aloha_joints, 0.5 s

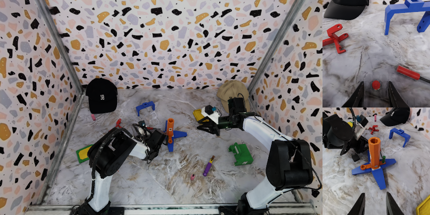R joints 4 95 65 -32 -56 -57, 354 -145 164, 23 84 -49, 97 -25 1, 30. L joints -39 114 49 12 -51 -44, 388 149 22, 80 35 -50, 40 -92 -1, 35. Camera -139 70 867, 65 -3 -76, -2 -100 3
[-0.687, 1.997, 0.864, 0.215, -0.890, -0.766, 0.38, 0.064, 1.658, 1.136, -0.566, -0.979, -0.999, 0.32]

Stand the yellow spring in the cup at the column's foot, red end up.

[-0.678, 1.999, 0.863, 0.234, -0.872, -0.747, 0.39, 0.064, 1.658, 1.136, -0.566, -0.979, -0.999, 0.32]
